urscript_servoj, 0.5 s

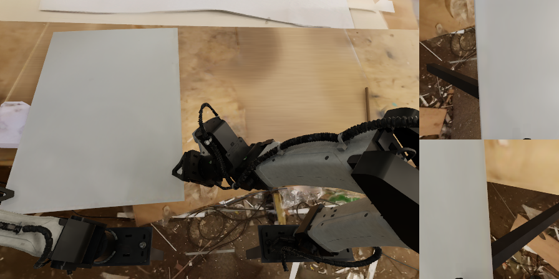R joints 50 86 26 9 -21 59, 165 56 35, 11 68 -72, 2 -73 -69, 44. L joints 78 128 86 -87 21 79, 111 475 44, 23 -63 -74, 3 -75 66, 44. Camera -41 4 618, 46 -3 -89, -2 -100 2
servoj([0.8670, 1.5042, 0.4623, 0.1612, -0.3619, 1.0254]) # right
rq_move(136) # right
servoj([1.3658, 2.2254, 1.5055, -1.5145, 0.3607, 1.3774]) # left
rq_move(135) # left

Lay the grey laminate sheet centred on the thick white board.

servoj([0.8407, 1.3057, 0.5080, -0.1219, -0.3543, 0.9786]) # right
rq_move(135) # right
servoj([1.3947, 2.1347, 1.5518, -1.5391, 0.3481, 1.3843]) # left
rq_move(137) # left
